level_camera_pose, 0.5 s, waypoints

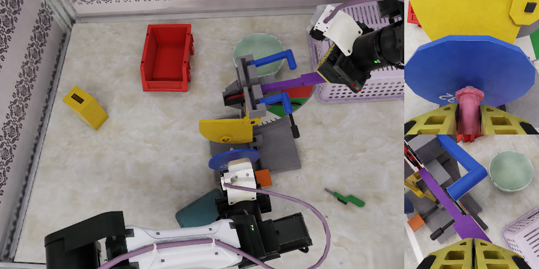R 144 581 379, -52 79 31, 52 1 86, 0. L -22 739 240, -14 39 91, 99 -4 16, 15. Camera 853, -12 91 41, 99 13 0
R536645345448579531552501586000 L494685310486539591599496516015

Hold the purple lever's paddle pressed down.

L492686310485539591599500516000
